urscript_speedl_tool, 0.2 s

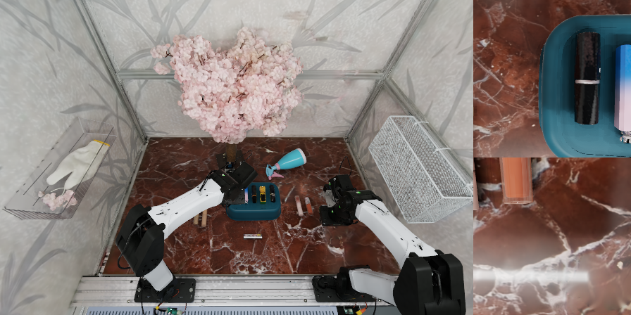R 343 796 337, -1 99 17, 100 1 0, 38. L -29 736 410, -5 90 43, 100 4 3, 36. Camera 889, 0 77 63, 100 0 0

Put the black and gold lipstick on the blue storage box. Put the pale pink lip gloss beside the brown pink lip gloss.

speedl(in_tool([0.000, 0.000, 0.000, 0.00, 0.00, 0.00]), a=5) # right
rq_move(154) # right
speedl(in_tool([-0.001, 0.001, 0.002, 0.01, -0.02, 0.00]), a=5) # left
rq_move(155) # left
